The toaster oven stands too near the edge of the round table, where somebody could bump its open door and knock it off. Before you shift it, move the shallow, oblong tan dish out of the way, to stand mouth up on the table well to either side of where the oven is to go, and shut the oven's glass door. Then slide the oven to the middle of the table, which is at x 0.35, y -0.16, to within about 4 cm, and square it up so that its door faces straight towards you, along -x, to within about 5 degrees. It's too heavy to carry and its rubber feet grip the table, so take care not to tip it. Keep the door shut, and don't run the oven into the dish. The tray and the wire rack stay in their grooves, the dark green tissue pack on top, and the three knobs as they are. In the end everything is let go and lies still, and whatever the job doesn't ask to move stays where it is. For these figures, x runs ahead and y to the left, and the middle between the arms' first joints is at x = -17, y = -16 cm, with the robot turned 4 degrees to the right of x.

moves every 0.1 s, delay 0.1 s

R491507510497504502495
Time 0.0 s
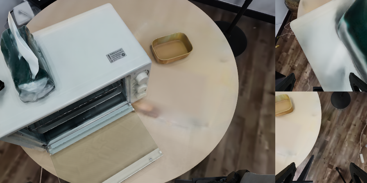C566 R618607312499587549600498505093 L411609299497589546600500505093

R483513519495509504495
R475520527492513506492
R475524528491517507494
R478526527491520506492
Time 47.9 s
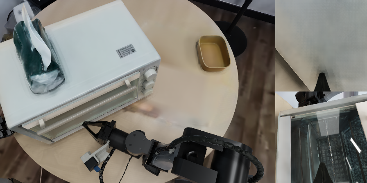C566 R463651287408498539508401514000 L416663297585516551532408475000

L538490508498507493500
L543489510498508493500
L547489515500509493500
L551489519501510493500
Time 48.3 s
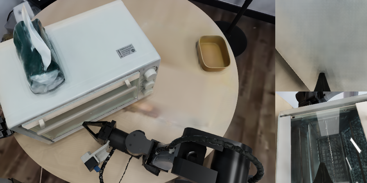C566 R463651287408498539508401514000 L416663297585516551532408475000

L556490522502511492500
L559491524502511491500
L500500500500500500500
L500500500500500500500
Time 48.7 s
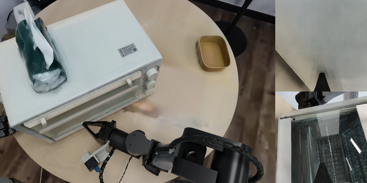C566 R463651287408498539508401514000 L419663299587515547530409472000

L492500491
L496499495
L498500497
L499500498
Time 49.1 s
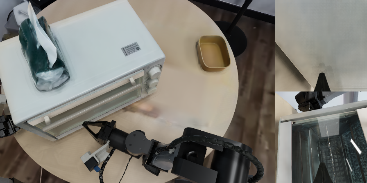C566 R463651287408498539508401514000 L418663297587515547530408474000

hold
hold
hold
L500499508503500502500
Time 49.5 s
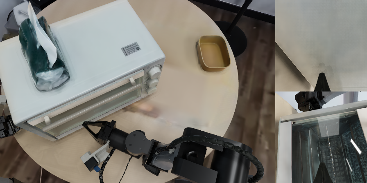C566 R463651287408498539508401514000 L417663296587515547530408474000

L502498517505499503500
L504498517505500503500
L506497514504500501500
L510495510502501499500
L514494508500501497500
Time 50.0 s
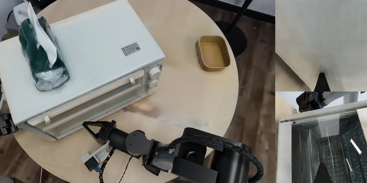C566 R463651287408498539508401514000 L419663299588515546530409472000

L522492508499503495500
L530490507497505493500
L536490510497506493500
L541490512498507492500
L546490516499508492500
L552490520501509491500
L557490523502509491500
L559490525502507491500
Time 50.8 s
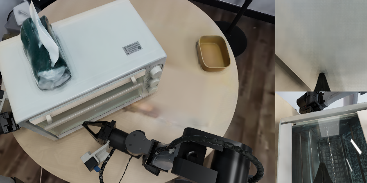C566 R463651287408498539508401514000 L420663299589514543529409470000

L500500500500500500500
L500500500500500500500
L497499498
L499497500
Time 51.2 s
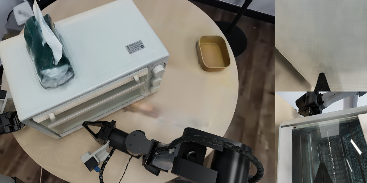C566 R463651287408498539508401514000 L421663299590514542527408472000

L499498500
hold
hold
hold
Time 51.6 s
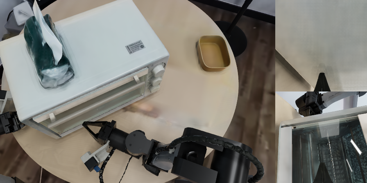C566 R463651287408498539508401514000 L421663299590513542527408471000

L497496515503498503500
L494492528506497505500
L497491527506497504500
L503491520504498502500
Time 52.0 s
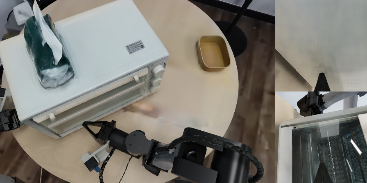C566 R463651287408498539508401514000 L420663303589515543529409470000

L512491510501500499500
L519490508501502498500
L528488507500504496500
L537487506499506494500
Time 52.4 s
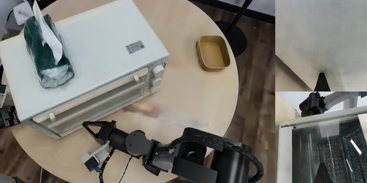C566 R463651287408498539508401514000 L420663304589515543529409471000

L542486508499507494500
L548485509499508493500
L553485513501510493500
L558485518502511492500
L563485521503513492500
L500500500500500500500
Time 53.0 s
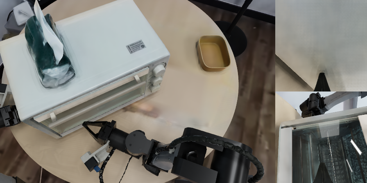C566 R463651287408498539508401514000 L420663304590514541528409471000

L500500500500500500500
L495500494
L498499496
L499499497
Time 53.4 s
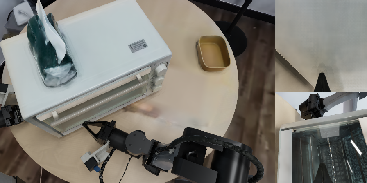C566 R463651287408498539508401514000 L420663304590514540528409470000

L500499498
hold
hold
L501500498501498504500
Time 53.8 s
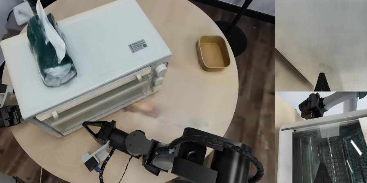C566 R463651287408498539508401514000 L420663304590514540528409470000

L501499497503496507500
L500498498503492510500
L496496502503489512500
L495498505502486511500
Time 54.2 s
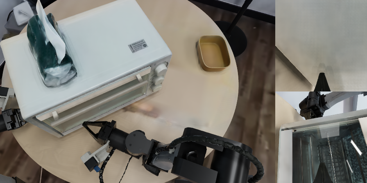C566 R463651287408498539508401514000 L423662300588520544534410473000

L494500507501484509500
L493500509501482506500
L491498511503481504500
L489496513506481502500
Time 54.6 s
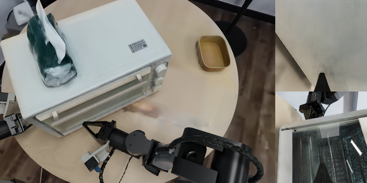C566 R463651287408498539508401514000 L424663298580528553543412481000

L489493514508481500500
L489491515510483499500
L489487515512485498500
L488484515515488498500
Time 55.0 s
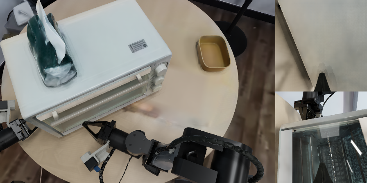C566 R463651287408498539508401514000 L425666297569529566546412491000

L488482514516490498500
L489480513517493499500
L490477512517495501500
L492476511517497502500
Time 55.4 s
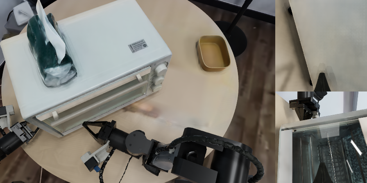C566 R463651287408498539508401514000 L424667297562523575542409493000

L494478508516498502500
L496481507515500502500
L498481507515501503500
L500480509514502504500
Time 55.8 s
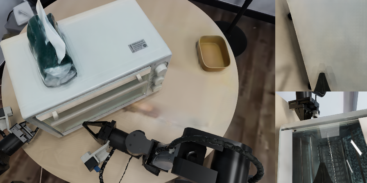C566 R463651287408498539508401514000 L423667298559516579538408490000

L503479509513503505500
L506478508513504506500
L509479506512506506500
L513481503511509505500
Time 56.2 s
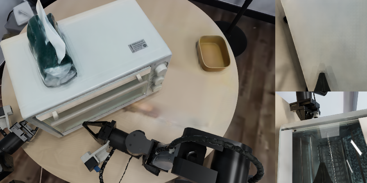C566 R463651287408498539508401514000 L425665299560513579538409486000

L516481501511512504500
L524479498512516503500
L531477495514521503500
L535476500514524503500
L539476506515527503500
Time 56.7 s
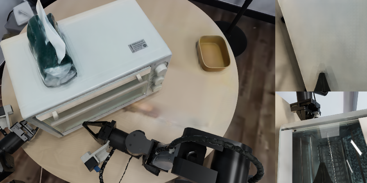C566 R463651287408498539508401514000 L425665299560512579538409485000

L540478516516530503500
L500500500500500500500
L500500500500500500500
L506500489
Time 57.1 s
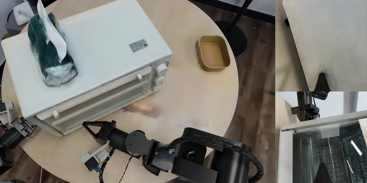C566 R463651287408498539508401514000 L425667300560515578535407490000

L504496498
L500492503506502504500
L499491503506502504500
L499491504507502504500
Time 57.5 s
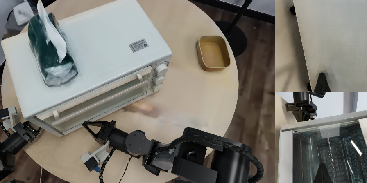C566 R463651287408498539508401514000 L426669298560516578532406494000

L499490504507502504500
L499489504508502505500
L499491504506502504500
L499492503505501503500
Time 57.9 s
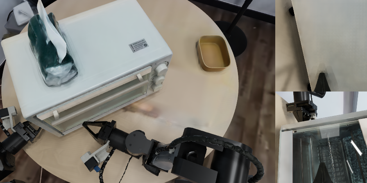C566 R463651287408498539508401514000 L425668299560515578534406492000

L499494503504501502500
L500497501
hold
hold
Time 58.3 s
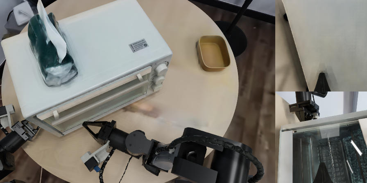C566 R463651287408498539508401514000 L425666299561513578537408487000

L501502500
L501502500
L499493502505503503500
L497484505513506507500
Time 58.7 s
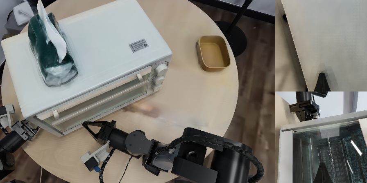C566 R463651287408498539508401514000 L425666299561513578536408487000

L497481507515507508500
L499481506515506509500
L504488503511505506500
L507493502507504504500
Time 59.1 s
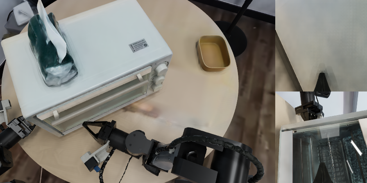C566 R463651287408498539508401514000 L424661302564508576541412475000

L513494500505507502500
L519493498504510502500
L525492496505513501500
L531491494506517501500
